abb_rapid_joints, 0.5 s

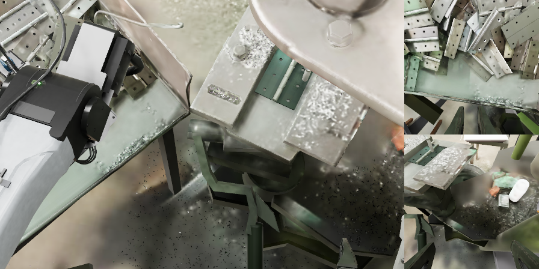R joints 49 31 43 -57 38 30, 187 -171 694, 83 3 -56, 4 -100 1, 92. L joints -9 83 75 -70 -26 -65, 291 257 658, 24 40 -88, 85 -53 -1, 18. Camera 62 27 1297, 37 6 -93, 16 -99 0
T_ROB_R: MoveAbsJ [49.1,30.7,43.3,-57.4,37.6,30.1], vmax, fine, tool0;
T_ROB_R: g_MoveTo 92.2;
T_ROB_L: MoveAbsJ [-9.1,83.0,74.5,-70.4,-25.9,-64.7], vmax, fine, tool0;
T_ROB_L: g_MoveTo 17.7;

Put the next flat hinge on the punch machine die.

T_ROB_L: MoveAbsJ [4.8,107.6,88.0,-71.0,-14.2,-91.9], vmax, fine, tool0;
T_ROB_L: g_MoveTo 17.4;
